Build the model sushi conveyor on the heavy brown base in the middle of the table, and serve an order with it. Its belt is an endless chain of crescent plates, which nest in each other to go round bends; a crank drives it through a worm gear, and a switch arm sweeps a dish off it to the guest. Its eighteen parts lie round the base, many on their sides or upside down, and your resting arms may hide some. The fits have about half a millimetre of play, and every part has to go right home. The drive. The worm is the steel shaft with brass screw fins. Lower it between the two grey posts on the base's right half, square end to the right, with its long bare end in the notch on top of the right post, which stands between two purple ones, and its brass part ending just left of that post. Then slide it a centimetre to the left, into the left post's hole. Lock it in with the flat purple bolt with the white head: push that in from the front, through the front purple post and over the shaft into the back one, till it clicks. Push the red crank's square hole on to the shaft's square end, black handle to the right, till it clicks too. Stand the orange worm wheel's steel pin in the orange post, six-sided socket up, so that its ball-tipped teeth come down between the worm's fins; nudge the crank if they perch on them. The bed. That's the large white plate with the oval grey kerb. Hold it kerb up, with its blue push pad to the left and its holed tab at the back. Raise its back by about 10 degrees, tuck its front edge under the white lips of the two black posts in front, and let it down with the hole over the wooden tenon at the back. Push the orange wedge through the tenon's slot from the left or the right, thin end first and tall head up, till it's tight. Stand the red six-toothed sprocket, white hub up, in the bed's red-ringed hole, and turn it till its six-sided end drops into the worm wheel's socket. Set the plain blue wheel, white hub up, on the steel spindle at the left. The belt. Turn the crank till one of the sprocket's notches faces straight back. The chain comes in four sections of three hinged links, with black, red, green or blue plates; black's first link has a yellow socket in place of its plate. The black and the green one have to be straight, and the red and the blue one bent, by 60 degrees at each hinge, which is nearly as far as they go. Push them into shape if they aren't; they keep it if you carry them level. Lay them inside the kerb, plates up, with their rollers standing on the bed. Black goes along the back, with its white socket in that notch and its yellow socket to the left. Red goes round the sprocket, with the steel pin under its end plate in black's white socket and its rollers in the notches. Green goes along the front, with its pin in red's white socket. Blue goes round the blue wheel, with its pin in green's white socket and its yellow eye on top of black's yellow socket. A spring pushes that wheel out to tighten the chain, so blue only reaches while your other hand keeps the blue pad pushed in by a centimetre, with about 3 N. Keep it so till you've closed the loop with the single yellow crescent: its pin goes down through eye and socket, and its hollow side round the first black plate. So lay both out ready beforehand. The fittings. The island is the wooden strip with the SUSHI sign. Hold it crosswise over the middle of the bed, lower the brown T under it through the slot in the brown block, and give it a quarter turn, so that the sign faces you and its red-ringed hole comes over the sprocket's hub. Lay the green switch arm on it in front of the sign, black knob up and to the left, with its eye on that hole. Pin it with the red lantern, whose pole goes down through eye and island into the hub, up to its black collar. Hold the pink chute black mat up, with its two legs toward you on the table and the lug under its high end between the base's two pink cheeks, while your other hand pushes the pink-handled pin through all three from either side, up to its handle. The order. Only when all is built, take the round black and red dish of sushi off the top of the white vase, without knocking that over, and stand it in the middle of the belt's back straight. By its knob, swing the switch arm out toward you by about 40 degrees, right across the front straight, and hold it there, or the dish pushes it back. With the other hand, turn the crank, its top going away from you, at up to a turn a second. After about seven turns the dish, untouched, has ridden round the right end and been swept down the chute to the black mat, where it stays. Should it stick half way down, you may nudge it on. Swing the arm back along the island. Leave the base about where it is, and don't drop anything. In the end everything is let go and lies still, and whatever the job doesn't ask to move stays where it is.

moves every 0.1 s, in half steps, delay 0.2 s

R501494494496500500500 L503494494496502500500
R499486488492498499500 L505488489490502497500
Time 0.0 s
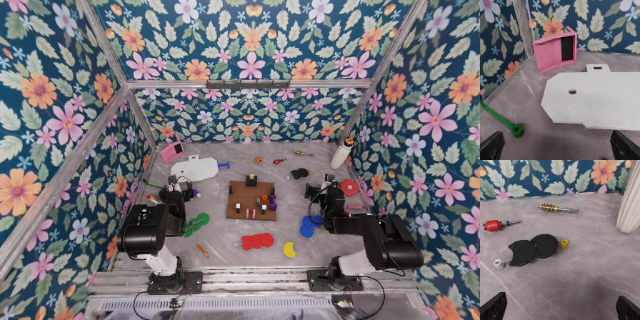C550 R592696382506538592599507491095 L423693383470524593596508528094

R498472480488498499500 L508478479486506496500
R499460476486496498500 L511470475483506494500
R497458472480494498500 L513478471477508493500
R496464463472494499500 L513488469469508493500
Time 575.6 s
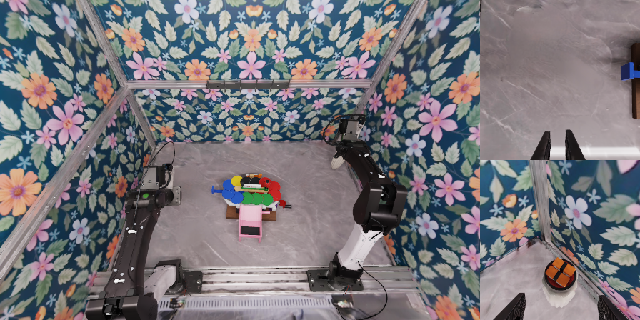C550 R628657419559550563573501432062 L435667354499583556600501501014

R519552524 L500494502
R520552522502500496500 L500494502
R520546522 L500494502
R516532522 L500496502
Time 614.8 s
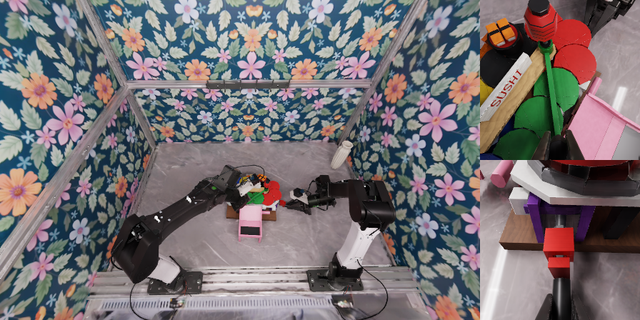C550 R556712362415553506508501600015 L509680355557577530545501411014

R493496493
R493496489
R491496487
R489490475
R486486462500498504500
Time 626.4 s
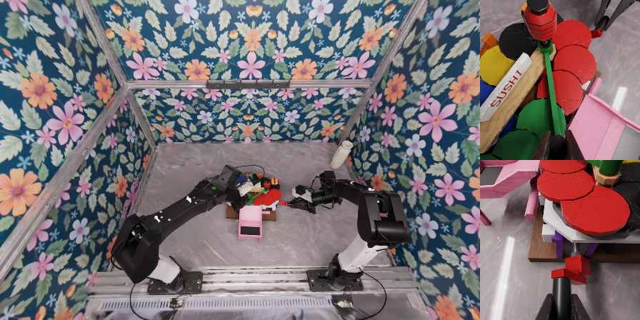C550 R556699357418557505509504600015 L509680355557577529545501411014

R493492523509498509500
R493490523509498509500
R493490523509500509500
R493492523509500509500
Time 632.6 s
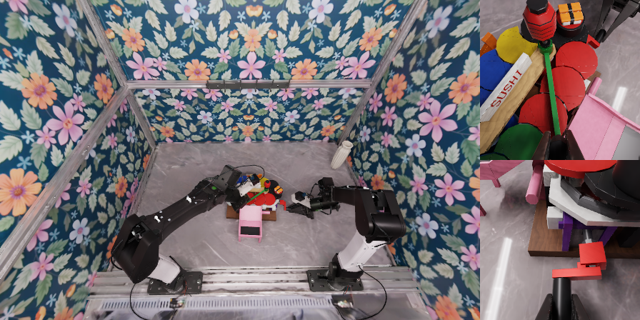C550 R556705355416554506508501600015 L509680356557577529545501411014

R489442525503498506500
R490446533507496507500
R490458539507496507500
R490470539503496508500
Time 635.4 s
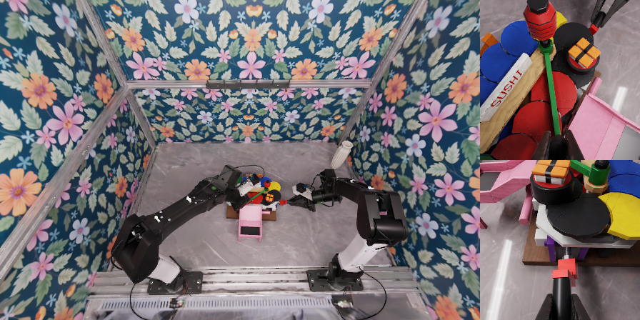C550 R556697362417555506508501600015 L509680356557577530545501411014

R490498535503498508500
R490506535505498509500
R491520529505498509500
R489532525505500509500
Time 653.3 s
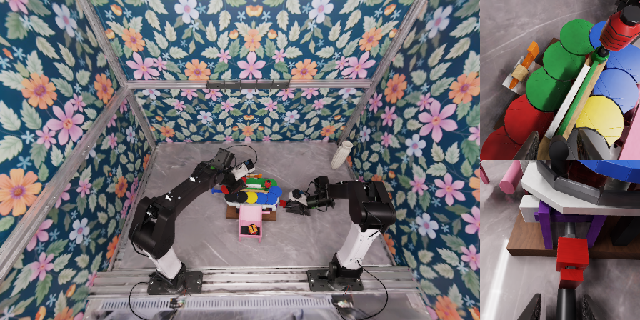C550 R554712361415552505507502600035 L504680373557577528543501410035

hold
hold
hold
R512492503 L494490495
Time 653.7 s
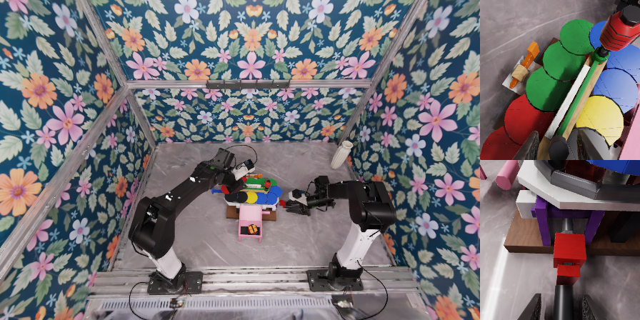C550 R555712361416553505507502600035 L504680373557577528543501410035

R520486502 L487482493
R532476497 L479466490
R537470492 L473454487
R536466486 L473444485
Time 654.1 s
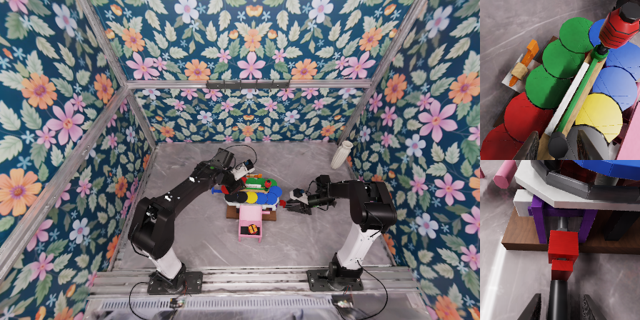C550 R557710363416554507508499600035 L502679372556578528543501410035

R532464481496496502500 L477440485
R527468477494496501500 L484446484
R523474476492496501500 L486456484
R515478475485502494500 L478472481496494500500
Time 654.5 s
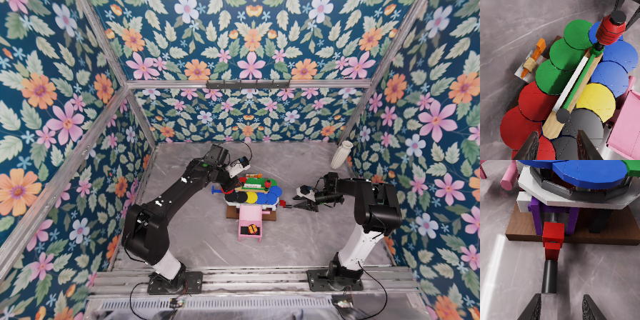C550 R564705363416554509509497600035 L498671371556578530544502410035

R511480477477508485500 L466484480496486500500
R514474479469522472500 L446488478496472498500
R522468482462534464500 L426498478494460499500
R530462483456552457500 L402504475492446501500
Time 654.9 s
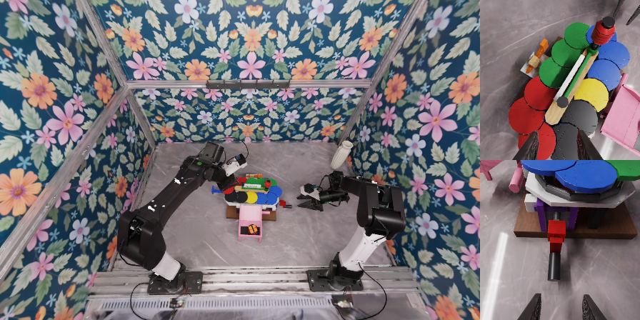C550 R567701362420559510512501599035 L493667369555577532548503412035

R536462484453566453500 L390504478492436501500
R546458485457580455500 L372508472490426501500
R552456486462590458500 L362508471490420501500
R560450486472600465500 L365510469490420501500
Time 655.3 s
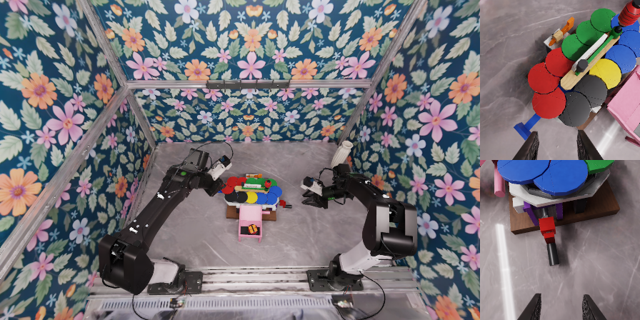C550 R571692361439577519539508592035 L476666364543578545571502429035

R564446489479606470500 L371512470490422501500
R564442489490606479500 L382514471488430501500
R563440491498606486500 L390516472488434499500
R559442490505598492500 L406516476488442499500
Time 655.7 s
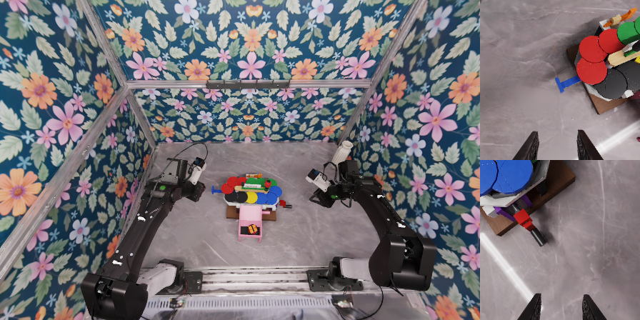C550 R579681358466587536577504563035 L455665360523579558592502461035

R555446492508590497500 L416516475490450499500
R549454493510576501500 L432514479490458499500
R543458497512564501500 L442514482492464499500
R532468499510550501500 L455514485492472499500
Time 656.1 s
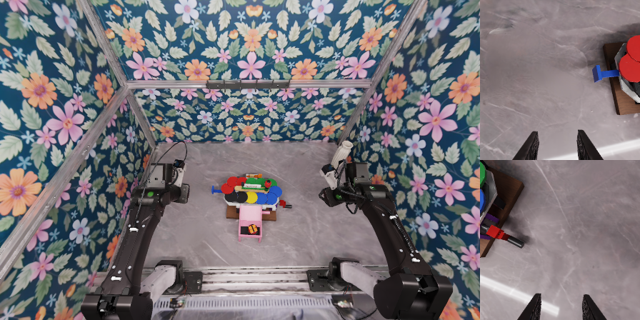C550 R586671356487585551597500525035 L441664356508580560599501486035

R526472503510540501500 L465514488494476499500
R517480506508526501500 L479512492494484499500
R513488509506516501500 L489512495496488500500
R507490511504510498500 L492512497496492500500
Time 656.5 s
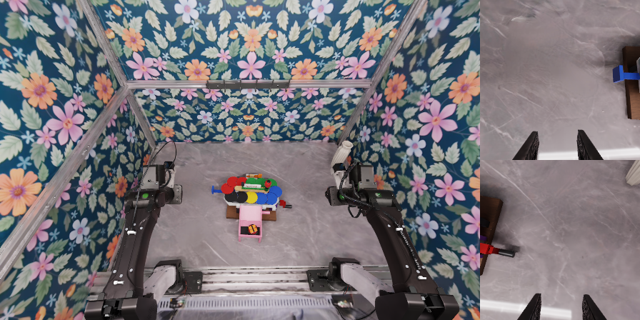C550 R590668354497583555600501505035 L436665355501581559600501497035

R505492513504506498500 L494510497496494500500
R505492513504504498500 L494510497496494500500
R505492513504504498500 L494510497496494500500
R505492513 L494510497498494500500
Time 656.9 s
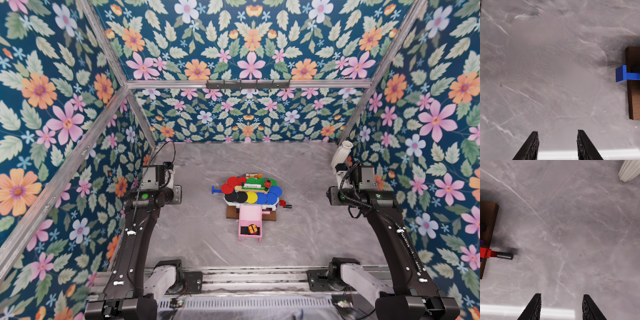C550 R590667354498583555600501502035 L436665355501581558600501498035

R505492513504504498500 L494510499498494500500
R505492513504502498500 L496510500498494500500
R504492515504502496500 L496508500498494500500
R504492515504502496500 L496508500
R504492515504502496500 L496508500
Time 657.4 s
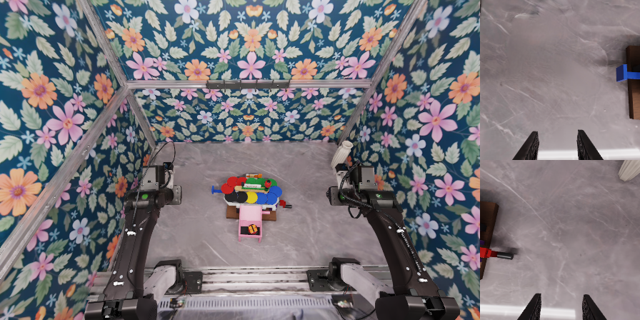C550 R590668354498583555600501502035 L435665354500581558600501499035

R502492514 L496508500
R502492514 L496508500
R503492512 L496508500
R503494512 L496508500
R503494512 L496508502
R503496512 L498506502
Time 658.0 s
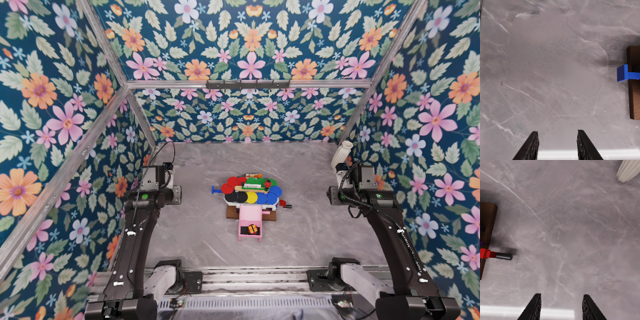C550 R591667354499583556600501501035 L435666354500581558600501499035

R503496512 L498504502
R503496512
R503496512
R503496512
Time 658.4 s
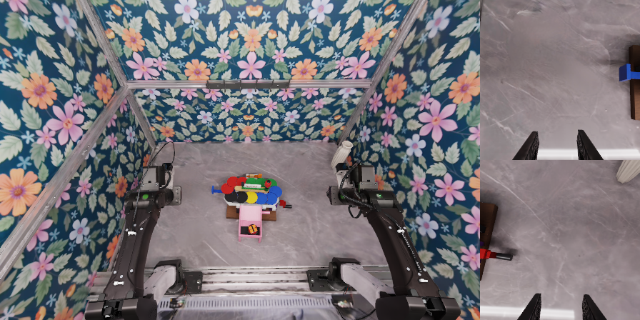C550 R591667354499583556600500501035 L435666354499582557600501500035

R503498512
R501498510
R501496508
R499496508
R499496508 L500498504
R499496508
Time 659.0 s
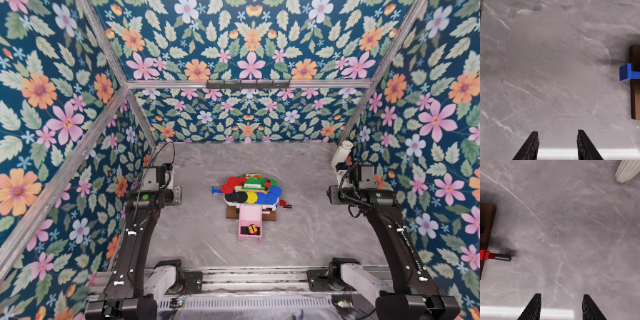C550 R591667354500583556600500501035 L435666354499582557600501501035

R499496508
R499496508
R499496508
R499498506
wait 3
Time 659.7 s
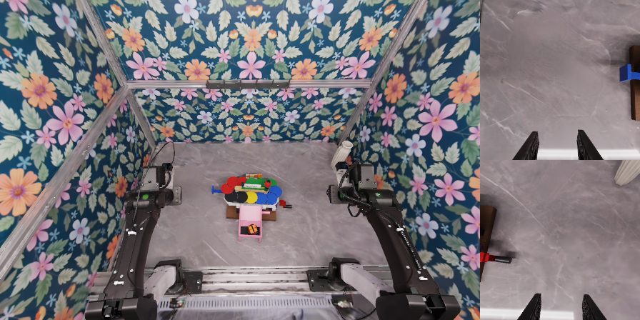C550 R591667355500582557600500501035 L435666354499582557600501501035

hold
hold
hold
hold
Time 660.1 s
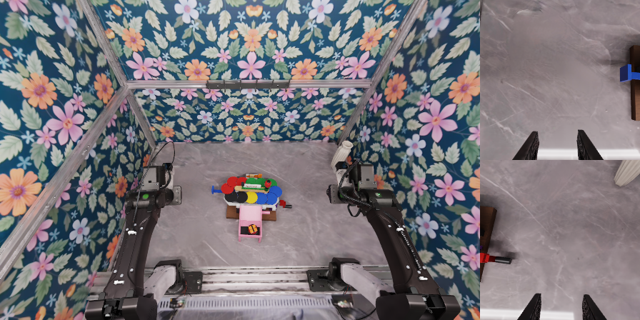C550 R591666355500582557600500501035 L435666354499582557600501501035

hold
hold
hold
hold
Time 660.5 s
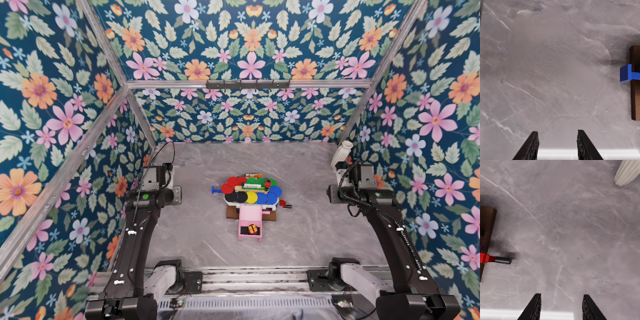C550 R591666355500582557600500501035 L435666354499582557600501501035

hold
hold
hold
hold
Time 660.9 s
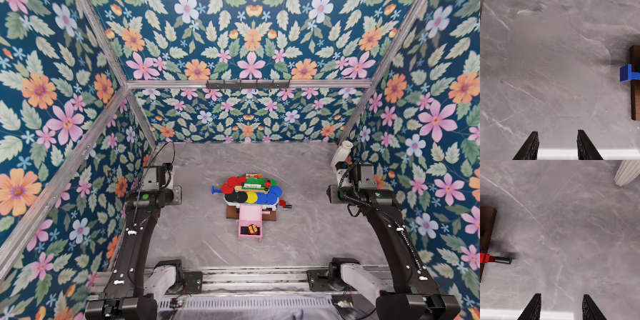C550 R591666355500582557600500501035 L435666354499582557600501501035

done
